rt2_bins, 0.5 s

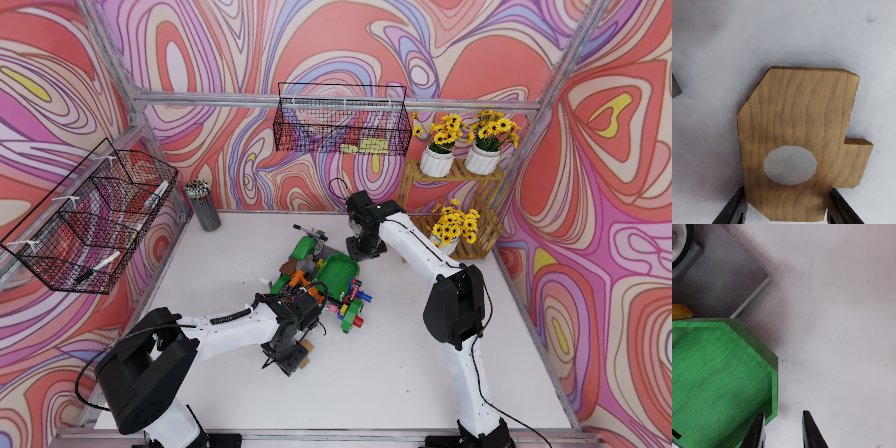R 454 -74 120, 26 8 -96, 30 -95 0, 22. L 189 123 13, -1 0 -100, -62 -78 0, 47. Camera -90 15 818, 70 -1 -72, 0 -100 2

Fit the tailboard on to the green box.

0 93 136 159 143 132 181 195 124 123 152 129 119 122 250
